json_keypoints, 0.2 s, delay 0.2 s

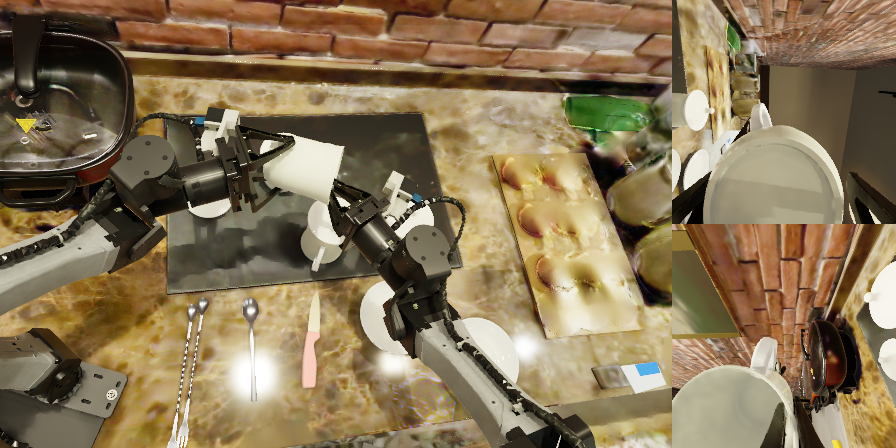R 357 -4 267, 58 81 -2, -3 0 -100, 10. L 348 68 304, 59 -80 6, 2 8 100, 92. Camera 1 14 862, 45 -7 -89, 25 -95 20
{"right": {"points": [287.3, -101.3, 269.1, 357.7, -3.8, 281.6, 356.9, -3.9, 252.1]}, "left": {"points": [276.9, 164.1, 296.7, 348.7, 72.3, 359.4, 347.0, 62.9, 247.9]}}

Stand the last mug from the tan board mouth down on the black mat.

{"right": {"points": [287.4, -101.3, 269.2, 357.6, -3.7, 276.8, 357.1, -3.8, 256.8]}, "left": {"points": [277.1, 164.0, 294.9, 349.3, 71.9, 357.5, 347.2, 63.2, 244.6]}}
